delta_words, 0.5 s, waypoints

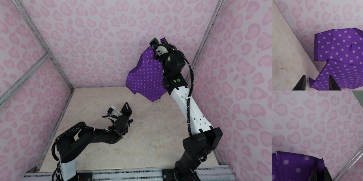R 145 270 585, 0 -32 95, 71 -67 -22, 11. L -85 662 463, 1 3 100, 40 -92 3, 35. Camera 832, -1 74 67, 100 2 0

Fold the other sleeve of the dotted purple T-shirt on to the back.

R tipaway 0 close 11 L right 0 open 1
